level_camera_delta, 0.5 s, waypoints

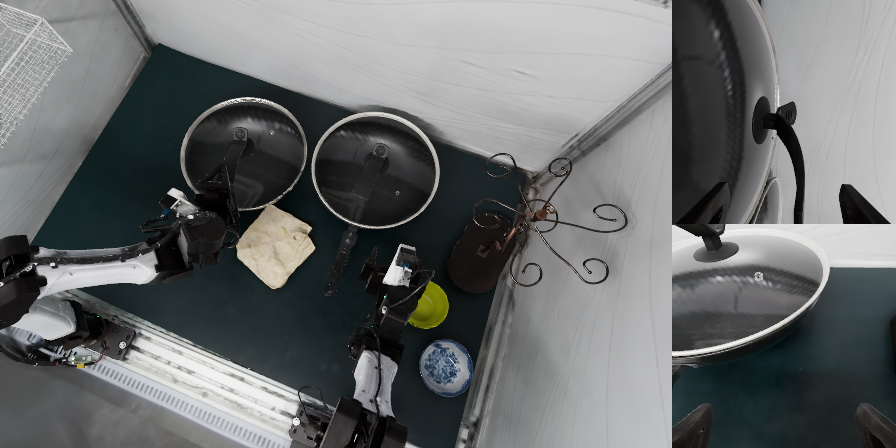R 135 843 186, 20 43 88, 96 8 -25, 94. L -241 770 345, 8 22 97, 6 -98 21, 73. Camera 939, 0 95 30, 100 0 0

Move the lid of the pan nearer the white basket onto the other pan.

L508499541501503497478
